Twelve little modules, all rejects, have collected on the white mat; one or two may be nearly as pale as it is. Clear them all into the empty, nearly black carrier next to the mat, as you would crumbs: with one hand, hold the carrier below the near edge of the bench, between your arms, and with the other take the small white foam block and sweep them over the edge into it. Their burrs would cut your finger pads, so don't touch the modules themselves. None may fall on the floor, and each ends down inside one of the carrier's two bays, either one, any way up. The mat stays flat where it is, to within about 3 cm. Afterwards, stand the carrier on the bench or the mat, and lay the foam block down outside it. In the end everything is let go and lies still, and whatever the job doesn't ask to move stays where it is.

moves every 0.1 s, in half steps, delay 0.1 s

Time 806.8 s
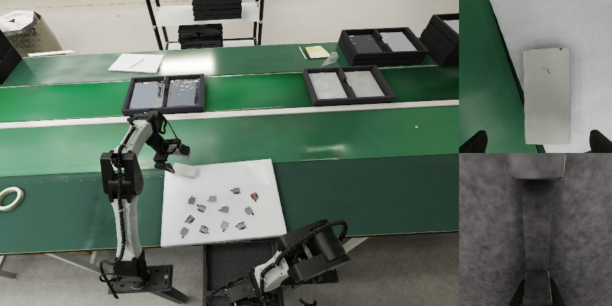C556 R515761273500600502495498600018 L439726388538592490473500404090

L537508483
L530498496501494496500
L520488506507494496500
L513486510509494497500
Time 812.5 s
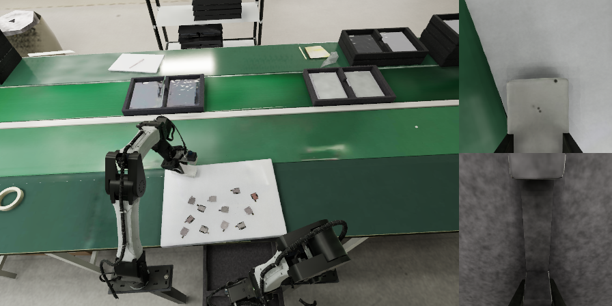C556 R515761273500600502495498600018 L445732385540591489475499403039

L503420497
L524426493497498500490
L543446483493496501490
L568474478490494501490
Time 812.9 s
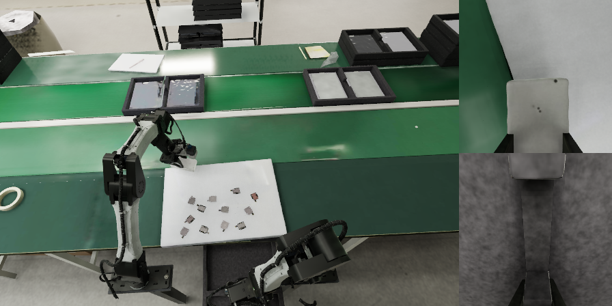C556 R515761273500600502495498600018 L447722387540591492475503403039

L582492481490490501490
L584496488493488501490
L582498498496486501490
L582498506500484500490
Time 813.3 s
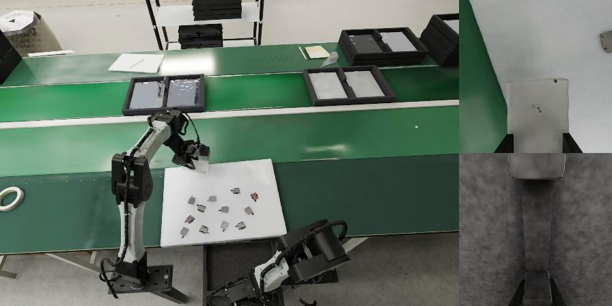C556 R515761273500600502495498600018 L461721383539591488475498403039

L583498514504482499490
L586500519504482499490
L587502523506484497490
L590504526506484497490
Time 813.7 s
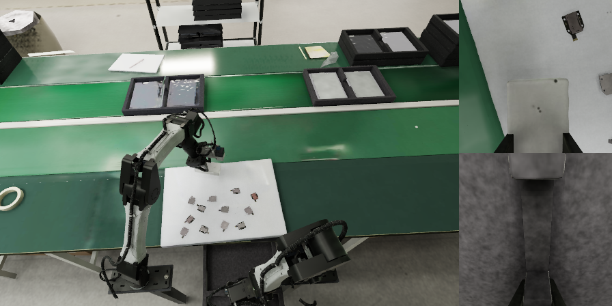C556 R515761273500600502495498600018 L474719380540591489480496402039

L589516525504484499490
L589528522500484500490
L589540522499484501490
L587542523499484501490
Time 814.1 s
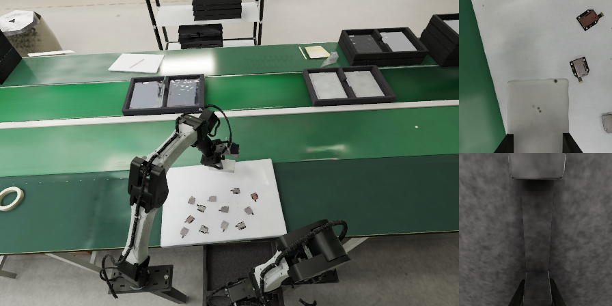C556 R515761273500600502495498600018 L489716380542590492484499401039

L586540522499484501490
L583538525500484503490
L559538526500486503490
L548540523500488506490
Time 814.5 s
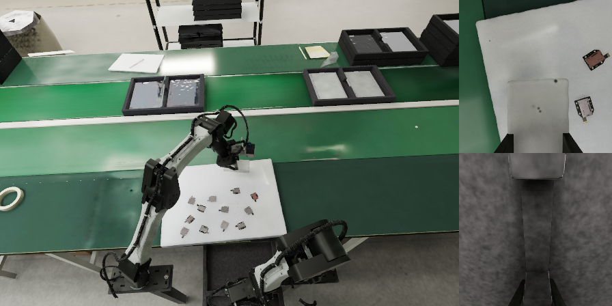C556 R515761273500600502495498600018 L501716380544589493487498401039

L537542520499488507490
L537542523499488507490
L525546512497490508490
L514552500496492513490
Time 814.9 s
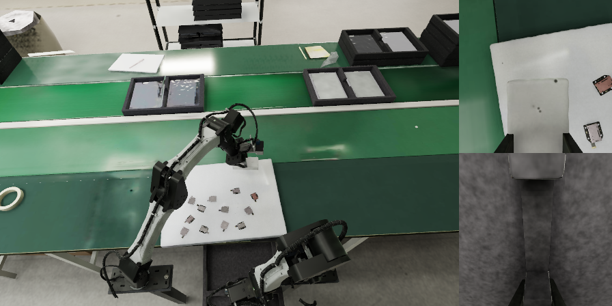C556 R515761273500600502495498600018 L511716382547588497491501400039

L504554496497492514490
L500554500498492513490
L494552497500492514490
L494534503507494510490
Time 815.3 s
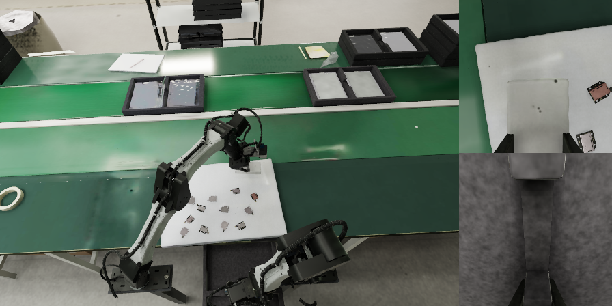C556 R515761273500600502495498600018 L512719379545589494492497400039

L496516510513494507490
L498500513517494503490
L503490520520494500490
L505490523518496499490
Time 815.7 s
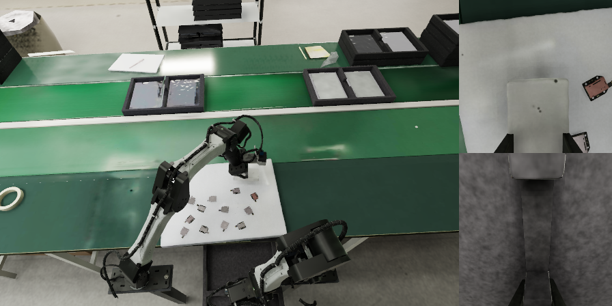C556 R515761273500600502495498600018 L510725375539592491494493400039

L507494527516496499490
L504500527514496500490
L503502525511496500490
L501502524511496500490
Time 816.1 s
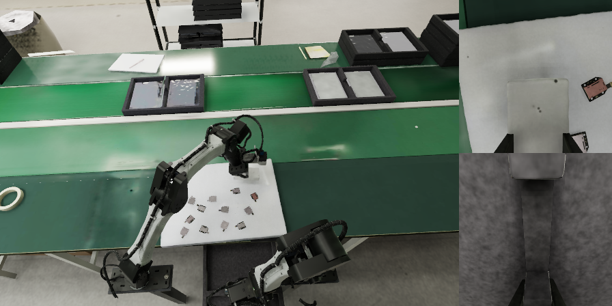C556 R515761273500600502495498600018 L511724375540591493494495400039

L503502523511496500490
L503502523511496500490
L503500523511498500490
L503498523511498500490
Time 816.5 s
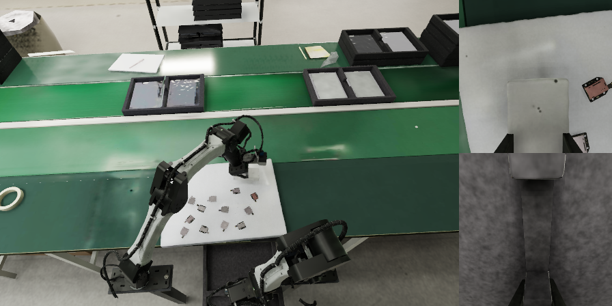C556 R515761273500600502495498600018 L511724375540592493494495400039

L503498523511498500490
L503498523511498500490
L503498523511498500490
L503498523511498500490
L503498523511498500490
L503498517508498500490
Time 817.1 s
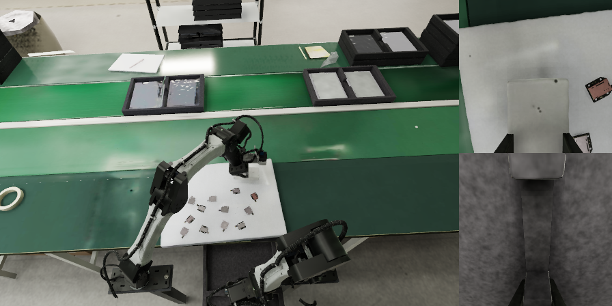C556 R515761273500600502495498600018 L511724376540592495495497400039

L501498513
L500498508
L501498507
L501498507
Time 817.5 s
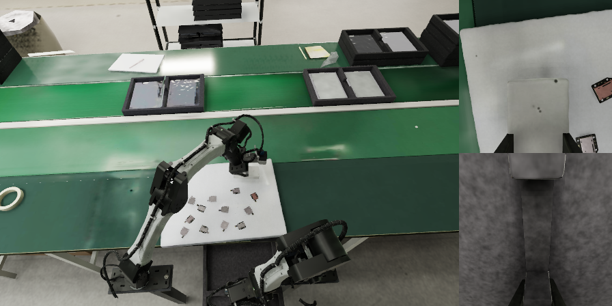C556 R515761273500600502495498600018 L511724377539592497495499400039

L501498507
L501498507
L500498506
L501498507
L501498504
L501498504
L511498517509498494490
L521500530516498490490
L517530517510498493490
L504558499504496499490
L497568486
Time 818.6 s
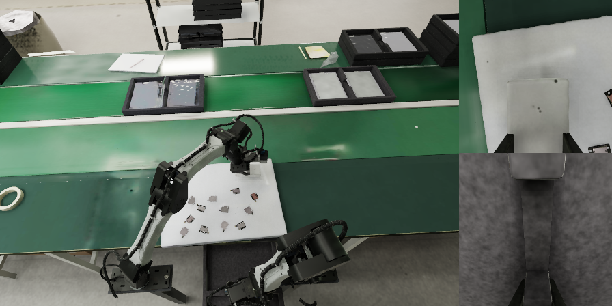C556 R515761273500600502495498600018 L513725379542591502495504400039

L503546480
L513512482506496494490
L512504455504496496490
L508506428
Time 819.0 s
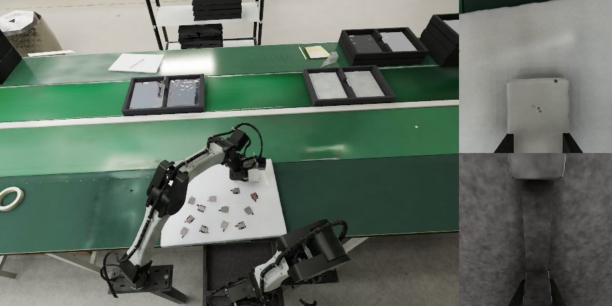C556 R515761273500600502495498600018 L511733376541591502497503400039

L504510410
L502514405496496501490
L503512441
L499514442496494501490
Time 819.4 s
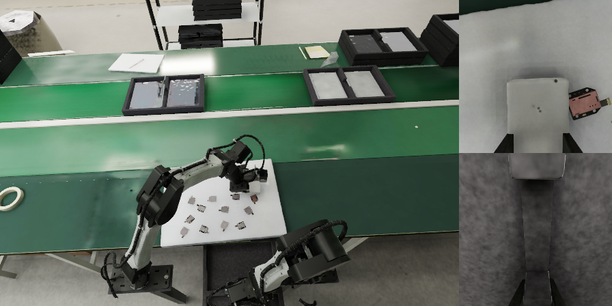C556 R515761273500600502495498600018 L512732362542591503496505400039

L496514436497494500490
L493512445
L495512432
L496516425496496504490
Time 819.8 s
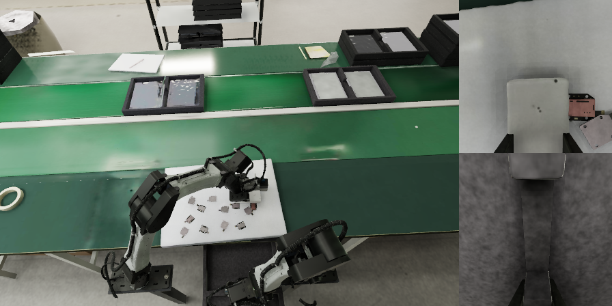C556 R515761273500600502495498600018 L511732354542591503498505400039

L492514418497494503490
L495512435496496504490
L494516433494496503490
L494516433497494503490
